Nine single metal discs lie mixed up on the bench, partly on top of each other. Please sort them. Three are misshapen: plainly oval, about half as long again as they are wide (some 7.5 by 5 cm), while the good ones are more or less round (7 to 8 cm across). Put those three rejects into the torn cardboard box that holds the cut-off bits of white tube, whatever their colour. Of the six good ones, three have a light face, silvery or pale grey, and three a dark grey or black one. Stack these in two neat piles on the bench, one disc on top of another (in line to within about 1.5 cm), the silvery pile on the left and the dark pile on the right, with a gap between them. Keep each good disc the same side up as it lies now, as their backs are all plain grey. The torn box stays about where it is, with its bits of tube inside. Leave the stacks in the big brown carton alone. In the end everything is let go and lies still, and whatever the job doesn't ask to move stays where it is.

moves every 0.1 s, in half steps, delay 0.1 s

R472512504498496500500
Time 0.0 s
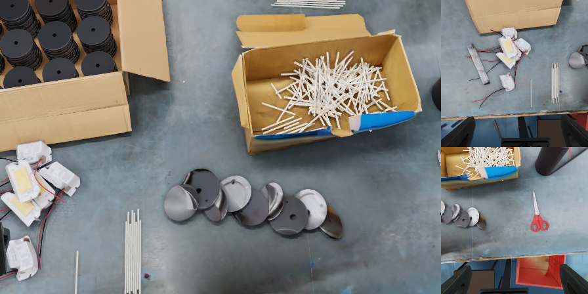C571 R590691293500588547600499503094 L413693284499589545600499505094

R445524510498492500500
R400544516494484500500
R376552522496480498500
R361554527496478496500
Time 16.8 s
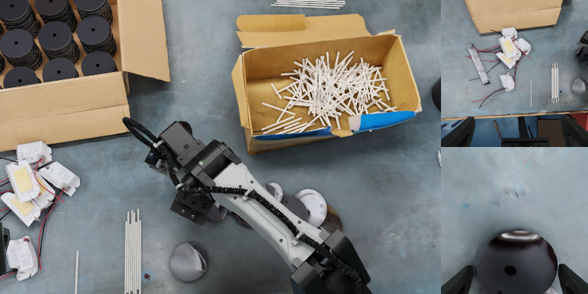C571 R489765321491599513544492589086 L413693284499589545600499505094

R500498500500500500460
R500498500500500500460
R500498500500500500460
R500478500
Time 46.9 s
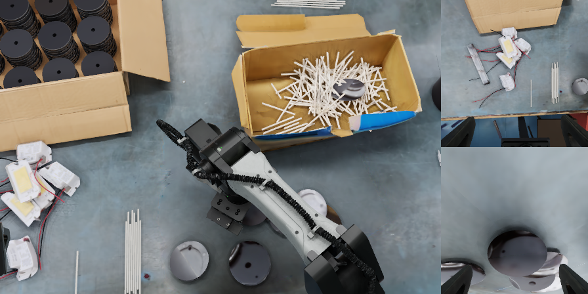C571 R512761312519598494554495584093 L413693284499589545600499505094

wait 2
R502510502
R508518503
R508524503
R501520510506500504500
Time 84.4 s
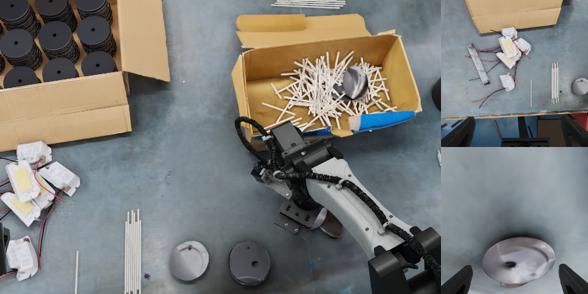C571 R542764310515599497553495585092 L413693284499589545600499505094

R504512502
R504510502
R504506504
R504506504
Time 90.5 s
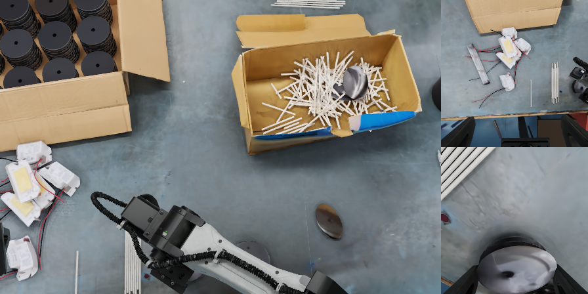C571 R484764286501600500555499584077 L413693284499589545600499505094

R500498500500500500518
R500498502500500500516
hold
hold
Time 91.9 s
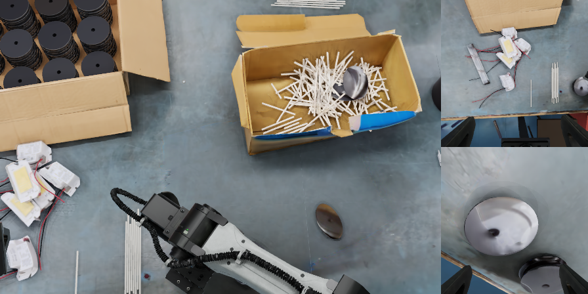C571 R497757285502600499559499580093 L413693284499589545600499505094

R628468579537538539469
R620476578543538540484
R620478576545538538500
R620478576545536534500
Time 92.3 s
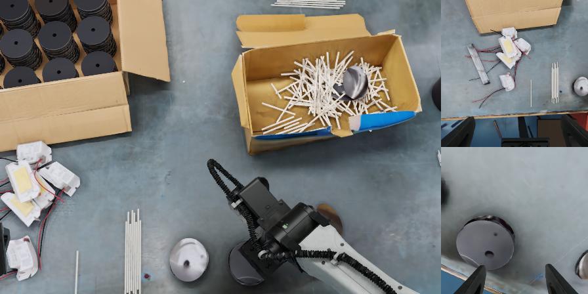C571 R524755292491599511577500564063 L413693284499589545600499505094

R618474578548534530500
R602486573544524524500
R591496566539518519500
R558516555533510515500
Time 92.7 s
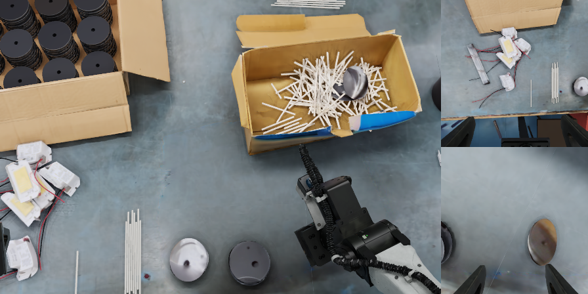C571 R546756299485595529589500545063 L413693284499589545600499505094

R533528543529504512500
R507524535525498510500
R497518532521496508500
R495506532518498505500
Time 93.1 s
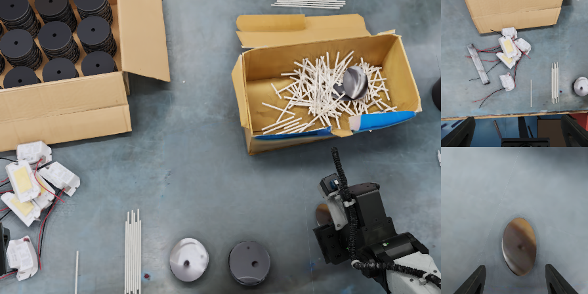C571 R553762302483592537592501540063 L413693284499589545600499505094

R498504524514498503500
R501502516510498503500
R503504512508498501500
R503504510506498500500
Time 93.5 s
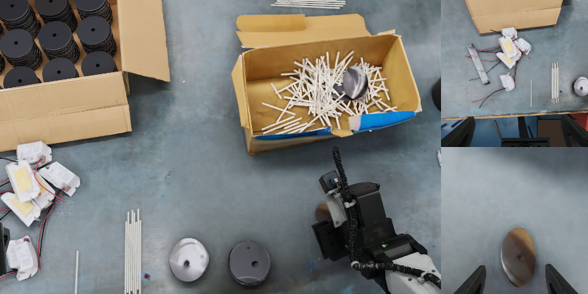C571 R552762304482590540591501540063 L413693284499589545600499505094

R503504508506498500500
R503504508
R503502506
R502500504
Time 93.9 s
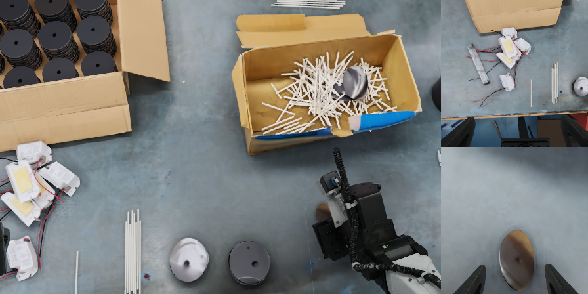C571 R552762305481589542591500541063 L413693284499589545600499505094

hold
hold
hold
R500510502
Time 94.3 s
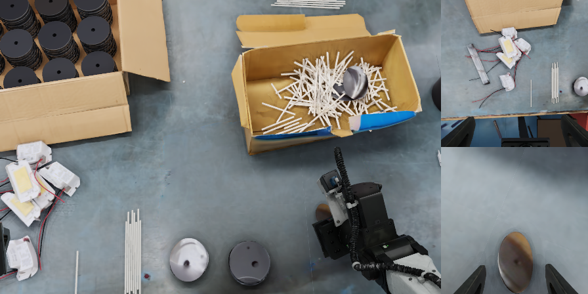C571 R552762305481588543591500541063 L413693284499589545600499505094

R500520504
R500526502
R500524502
R500514504
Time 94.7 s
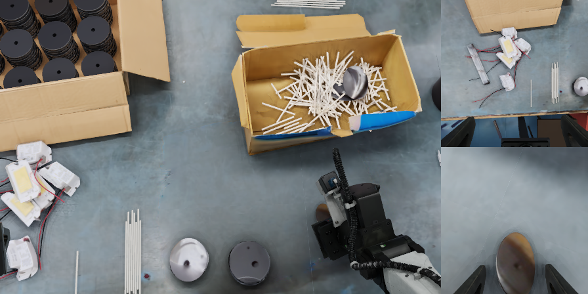C571 R552766305481589542591500541063 L413693284499589545600499505094

R500508506
R500504506
hold
hold
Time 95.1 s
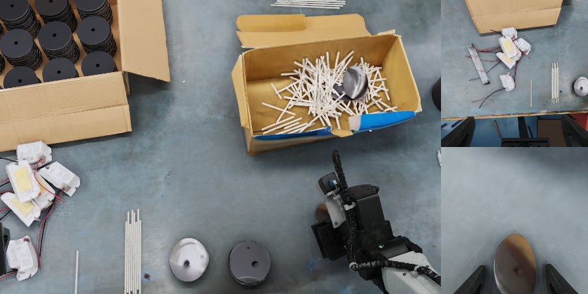C571 R552767306481589542591500541063 L413693284499589545600499505094

hold
hold
hold
R500500500500500500460
R500500498500500500460
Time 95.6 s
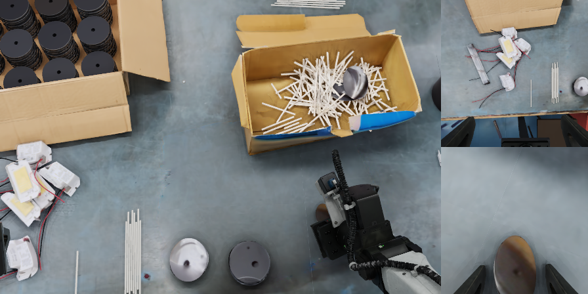C571 R552767306481588543591500542054 L413693284499589545600499505094

R502500498498500500460
R502502498498500498460
R502500498500500498460
R500500498500500498460
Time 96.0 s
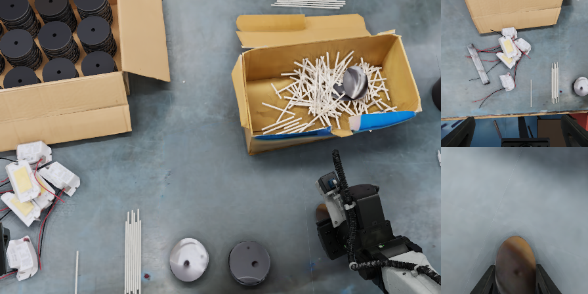C571 R552767306480588543591500542042 L413693284499589545600499505094

R502476498
R502452498
R500432498
R500414502
R499382508504502500490
R500364506504504500490
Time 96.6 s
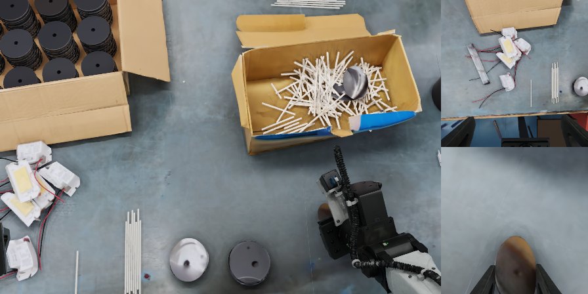C571 R552761305481589541591500542042 L413693284499589545600499505094

R502336504502508498490
R506320500502512498490
R518332528498516498490
R532354553496520496490
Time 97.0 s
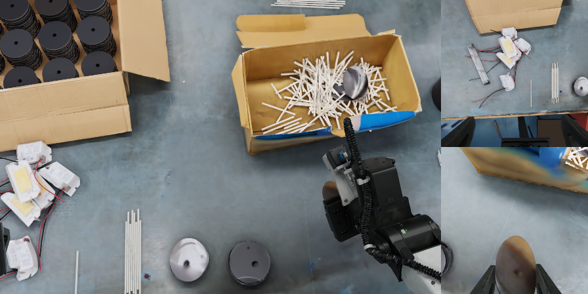C571 R551737311480587546591500541042 L413693284499589545600499505094

R545410590492522495490
R555468617489524493490
R556506629487524493490
R551506637491520493490
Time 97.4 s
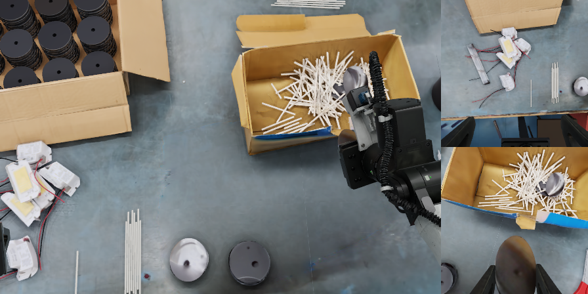C571 R556722330485586548595499531042 L413693284499589545600499505094

R548490644497518494490
R548480648500518494490
R547504640504516494490
R546536626504516494490
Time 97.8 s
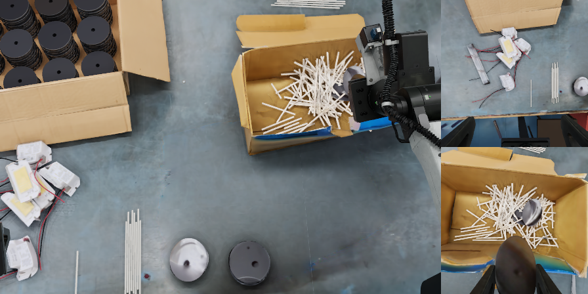C571 R563722358490586550598498522042 L413693284499589545600499505094

R535582585496514496490
R525606562492512495490
R514610531490510495490
R508590529496508496490
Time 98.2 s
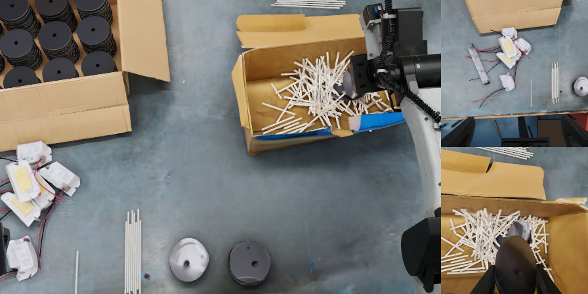C571 R568738372494588547598497518042 L413693284499589545600499505094

R506566529506508498490
R504558528508506499490
R504550522508506499490
R504530524510506499490
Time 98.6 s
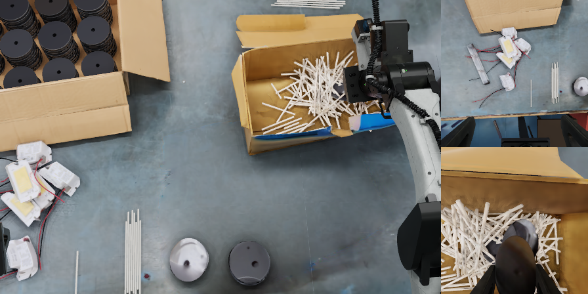C571 R568751373495590544598497517042 L413693284499589545600499505094

R504514522510506499490
R504502520508506499490
R505498516506506498490
R505500512504506498490
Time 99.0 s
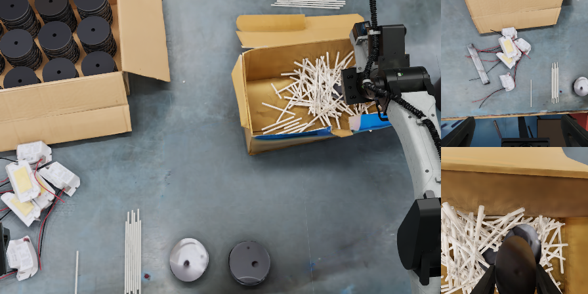C571 R568754374495589546598497517042 L413693284499589545600499505094

R505500512504506498490
R505500512504506498490
R503498512504506498490
R501496510504504500490
R501490510506504500490
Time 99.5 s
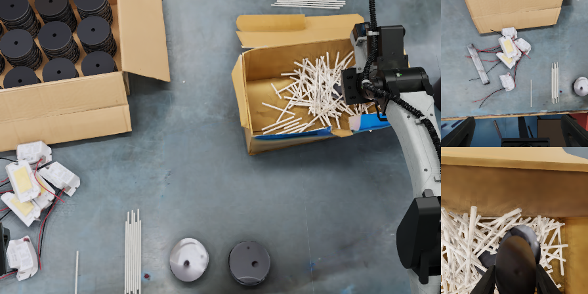C571 R569755375496589546599496516042 L413693284499589545600499505094

R499488508
R500490504
R498492500
R498492498
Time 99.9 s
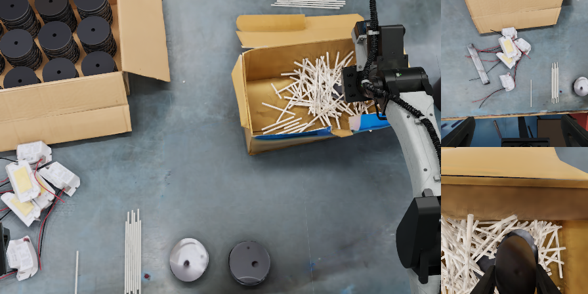C571 R569755376497588548599496514042 L413693284499589545600499505094

R498494498
R498494496
R498494496
R498494496
R498496496
R498496498
R498494498
R498492498
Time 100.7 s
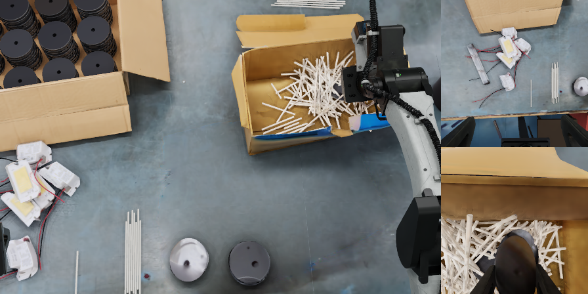C571 R569755376497588548599496514042 L413693284499589545600499505094

R498492498
R500494498500498500518
R500490500500500500518
R500488502502500500516
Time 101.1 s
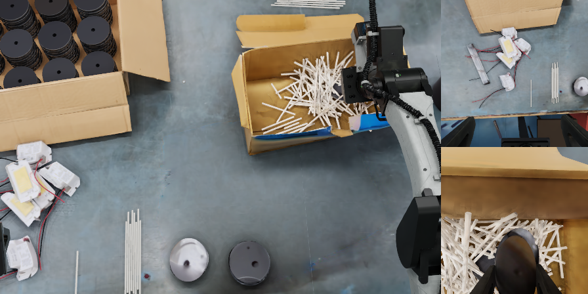C571 R569756376497588547599496514050 L413693284499589545600499505094

R498490502
R500490500
R500490502
R500462500
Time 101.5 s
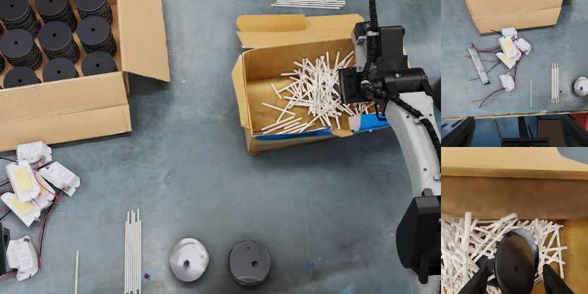C571 R569756376497588547599496514058 L413693284499589545600499505094

R500438500
R500418500504500500500
R500418498504500500500
R501428484502500500500
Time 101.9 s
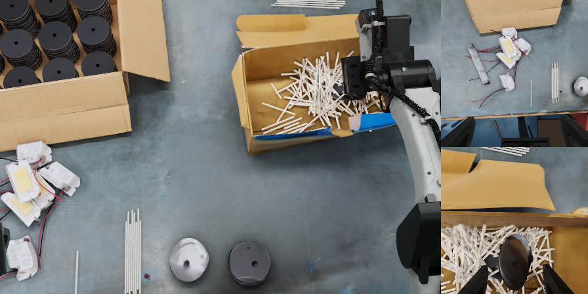C571 R569745378497585552599496514058 L413693284499589545600499505094

R502424478502500500500
R504410450498500500500
R506390428494500500500
R508406396488500499536
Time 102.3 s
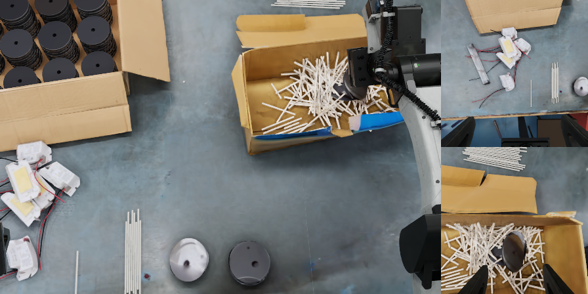C571 R569732375496584554599496513058 L413693284499589545600499505094

R510438374480500498536
R511484370478500498518
R509510384482500499500
R507526410486500499500
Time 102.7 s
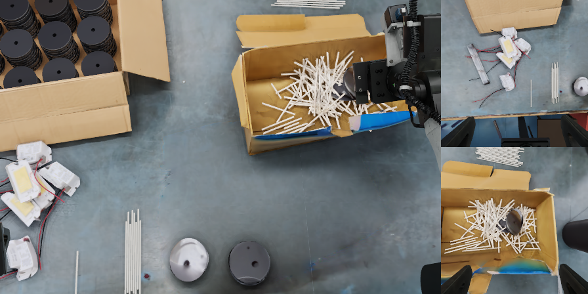C571 R570716357497586552599496514093 L413693284499589545600499505094

R505518438494500500500
R503506468
R502504478
R501508492
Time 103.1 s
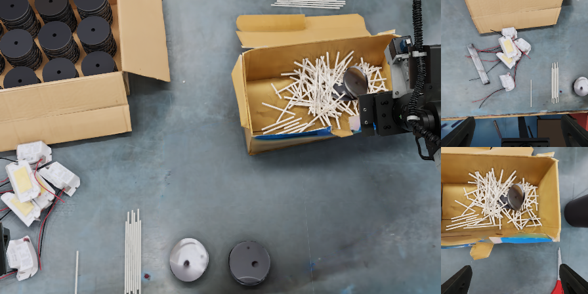C571 R571717344497588548599496514093 L413693284499589545600499505094

R500514500
R500516506
R500518506
R500518504
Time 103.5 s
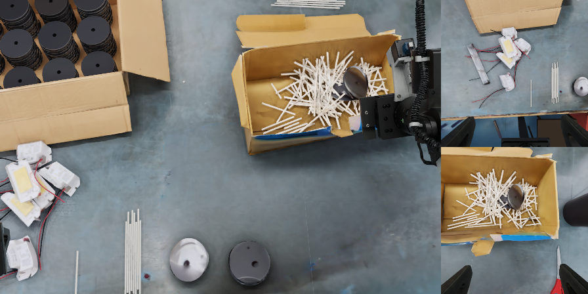C571 R572716343497587549599496514093 L413693284499589545600499505094

R500518504
R500516504
R500514504
R500512504
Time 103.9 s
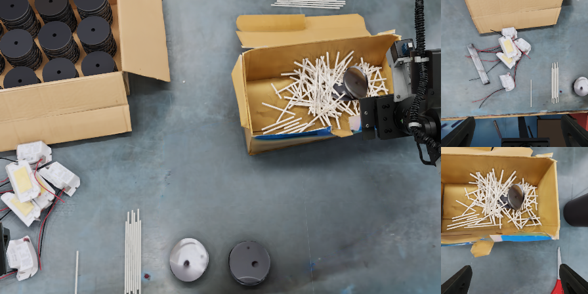C571 R572717344497587549599496514093 L413693284499589545600499505094

R500512502
R500510502
R500510502
R500510502
R500510500
R500510502
R500510500
R500510500
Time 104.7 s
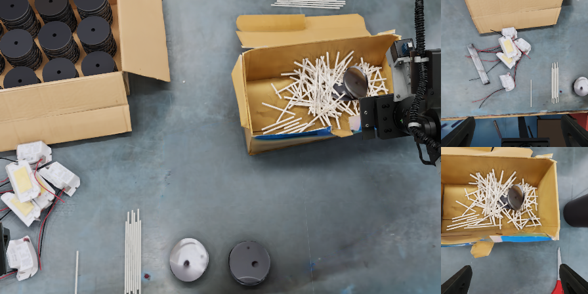C571 R572717344497587549599496514093 L413693284499589545600499505094

R500508500
R500504500
hold
hold
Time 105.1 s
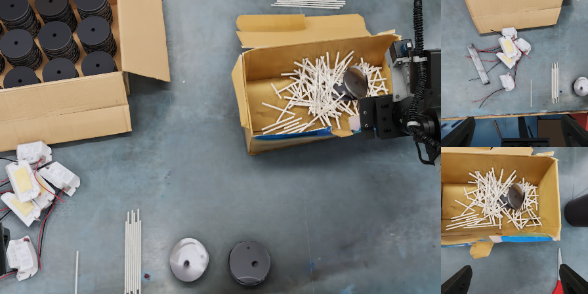C571 R571718344497587548599496514093 L413693284499589545600499505094

hold
hold
hold
hold
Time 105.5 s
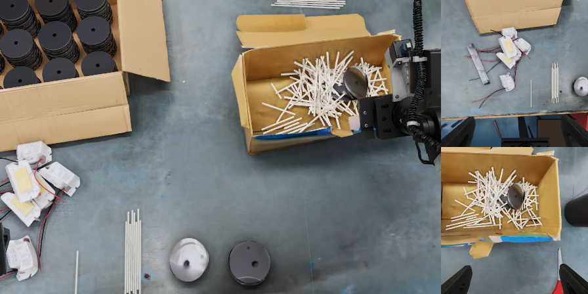C571 R571718344497588548599496514093 L413693284499589545600499505094

hold
hold
hold
hold
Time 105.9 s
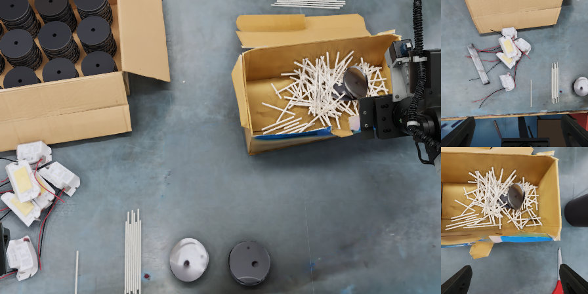C571 R571718344497588548599496514093 L413693284499589545600499505094

hold
hold
hold
hold
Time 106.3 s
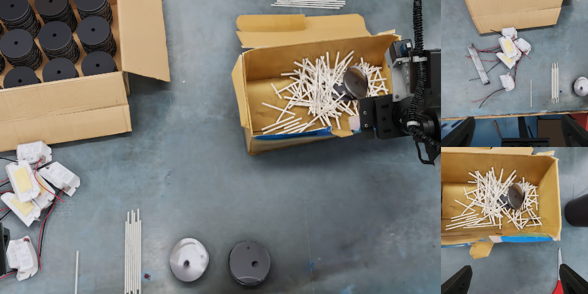C571 R571718344497588548599496514093 L413693284499589545600499505094

done
